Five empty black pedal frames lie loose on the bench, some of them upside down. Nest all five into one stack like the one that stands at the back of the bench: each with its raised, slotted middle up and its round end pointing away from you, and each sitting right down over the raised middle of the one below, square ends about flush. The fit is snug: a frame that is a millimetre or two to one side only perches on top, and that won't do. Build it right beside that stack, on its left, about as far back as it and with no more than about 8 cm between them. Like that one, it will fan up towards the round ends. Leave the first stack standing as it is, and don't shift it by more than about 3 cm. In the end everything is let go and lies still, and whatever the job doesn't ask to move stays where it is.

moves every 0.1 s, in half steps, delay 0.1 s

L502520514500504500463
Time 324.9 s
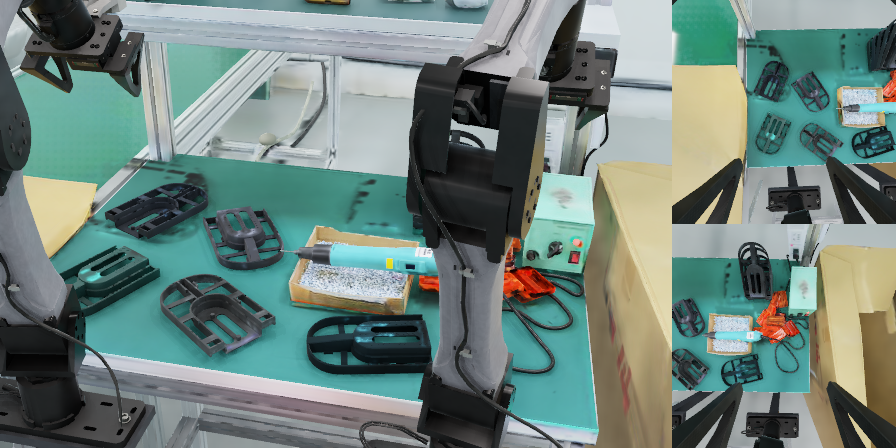C530 R562591464510586549598499482092 L430593490513588546598497478092

L504540531500510500463
L508580560500518502481
L515602585502526500500
L518616603506532501500
L523614614510536497500
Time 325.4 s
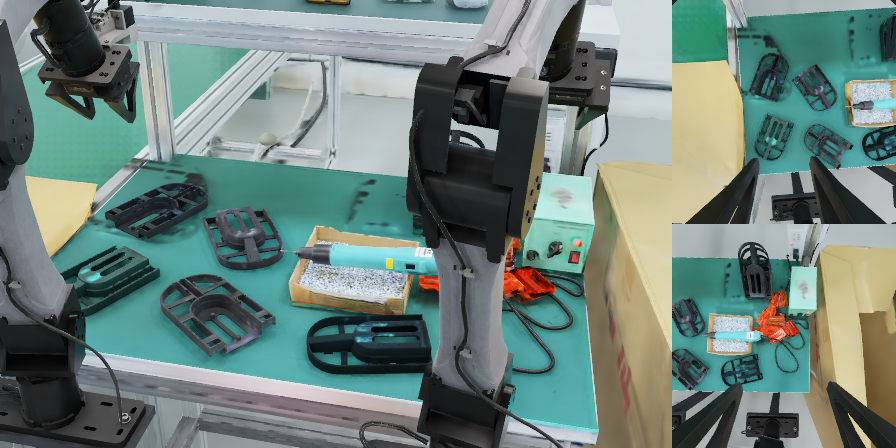C530 R562591464510586549598499482092 L430610498514591539596498471056

L523608618514538498500
L525606618515540496500
L523608616515540496500
L523610614515540496500
L523612600513536496500
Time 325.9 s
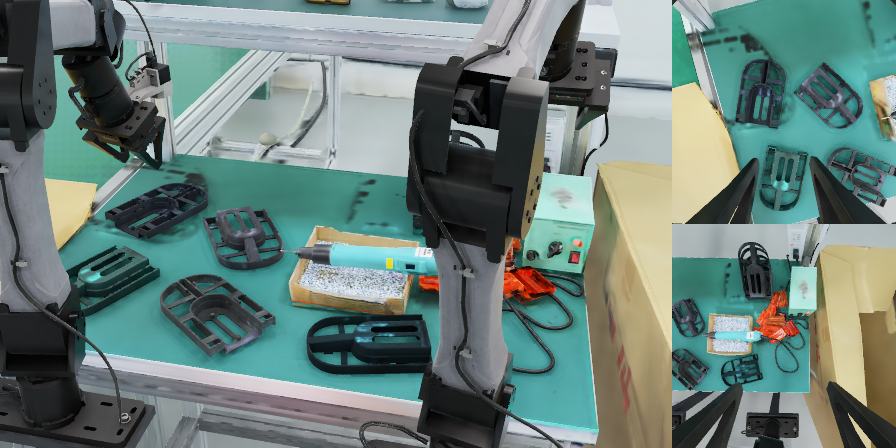C530 R562591464510586549598499482092 L433635518521591535588499453056

L520614589513532494500
L518590561511524493500
L513568536511518493500
L512534518509512493500
L511512511509508493500
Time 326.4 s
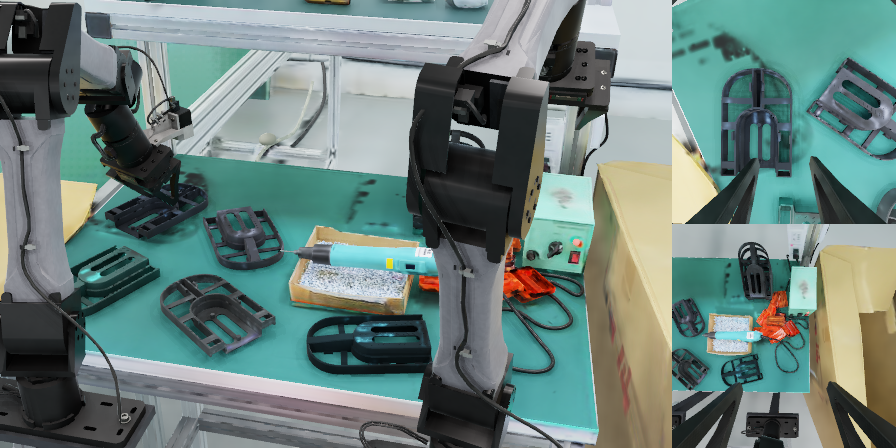C530 R562591464510586549598499482092 L434652528524591535582500443056

L511506510505506493500
L510508501501506494500
L510510497499506494500
L510510497499506494500
L508510497499506494500
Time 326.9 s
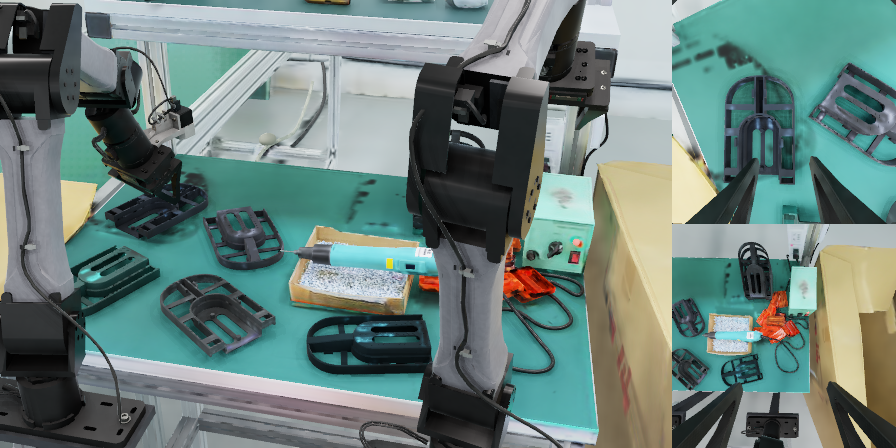C530 R562591464510586549598499482092 L435652530526589538581501442056

L504510497499504496500
L503508496
L500504498
hold
hold
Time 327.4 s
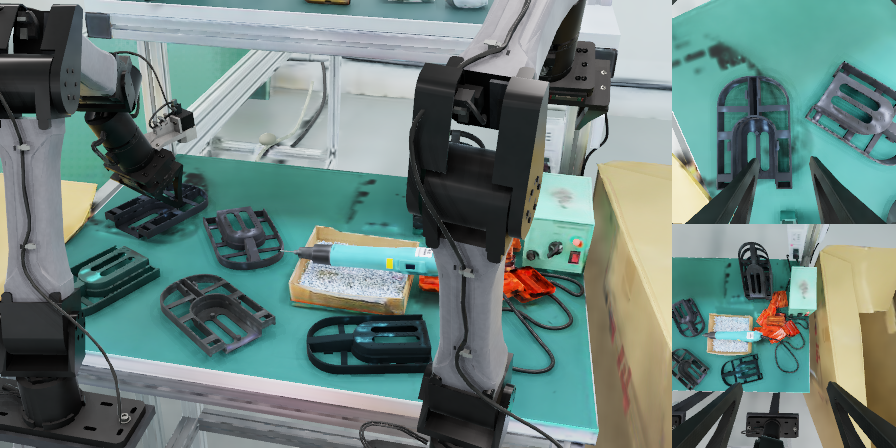C530 R562591464510586549598499482092 L436654530528589536580499440056

hold
L496514499
L496526497
L494538497500498498500
L494540497
L494532501
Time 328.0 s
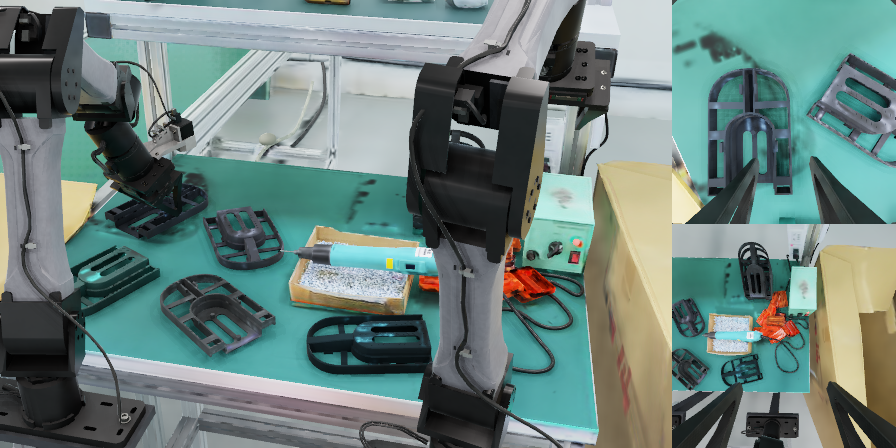C530 R562591464510586549598499482092 L435658528528589536580498440056

L495524505
L499514508
L499510508
L499506506
L499502504
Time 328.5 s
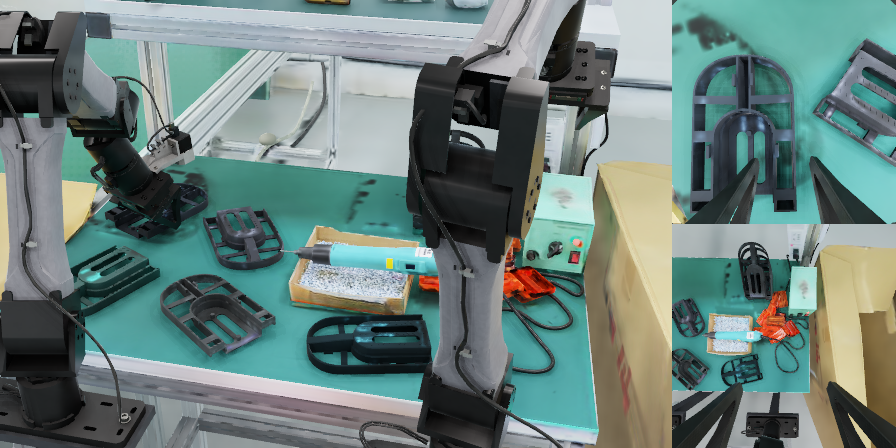C530 R562591464510586549598499482092 L434663529529589536581498441056

hold
hold
hold
hold
L500502498500500500460
L500502498500500500460
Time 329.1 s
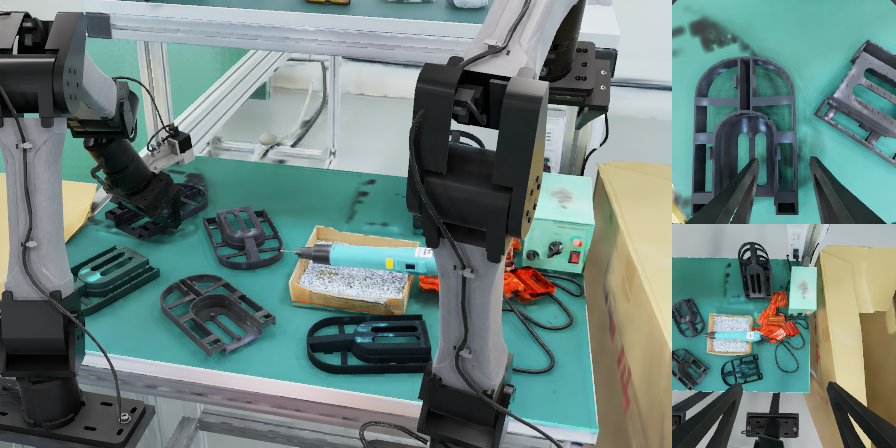C530 R562591464510586549598499482092 L434663529529588537581499441036

L500500498498500500474
L500500500500500500488
L500500500500500500489
L500500500500500500489
R484506516509508505483 L500470500
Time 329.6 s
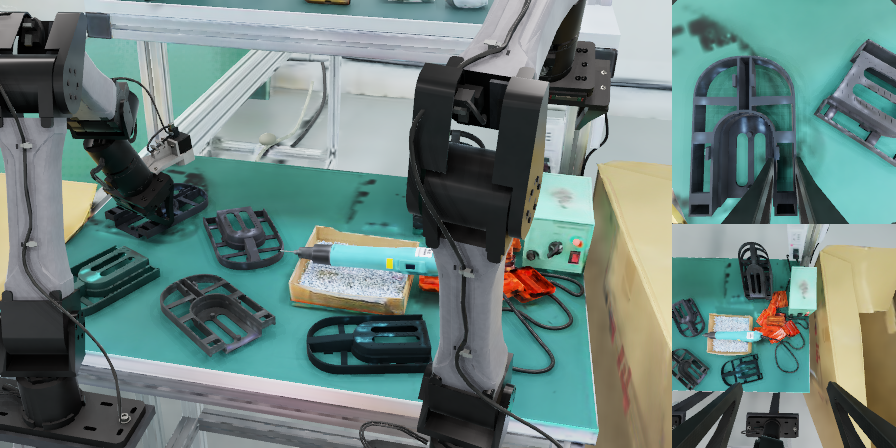C530 R562591464510586549598499482092 L434663529529588537580499441023

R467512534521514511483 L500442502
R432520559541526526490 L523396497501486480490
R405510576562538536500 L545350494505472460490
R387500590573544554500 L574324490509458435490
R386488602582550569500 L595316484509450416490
